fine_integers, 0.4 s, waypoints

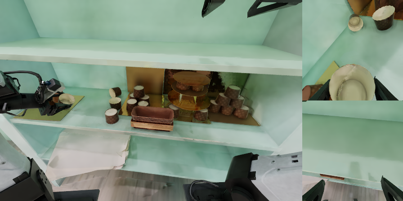R 194 -176 418, 83 -2 -55, -2 -100 2, 92. L 381 348 89, 71 -52 -47, -70 -52 -49, 63. Camera -94 -4 402, 82 -6 -56, -6 -100 2
19444,-17582,41769,27495,-124,14743,9180,38053,34836,8916,21907,-15243,16107,6296

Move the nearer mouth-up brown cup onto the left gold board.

19449,-17588,41796,27493,-148,14762,9180,36909,46234,8099,26967,-17830,12998,6110
